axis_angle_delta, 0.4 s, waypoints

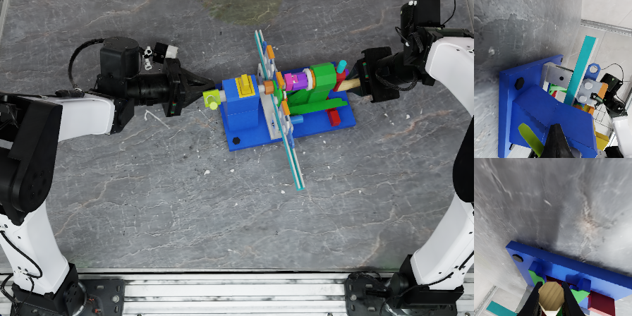R 425 -247 50, 24 41 -88, -92 -20 -34, 20. L 404 54 80, 25 -91 -33, 29 -25 92, 0. Camera 3 6 815, 32 -1 -95, -1 -100 1

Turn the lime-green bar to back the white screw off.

right gripper: 1.6
left position: -5.1 -0.8 -2.6; rotation: 0.27 0.20 0.94 1.6
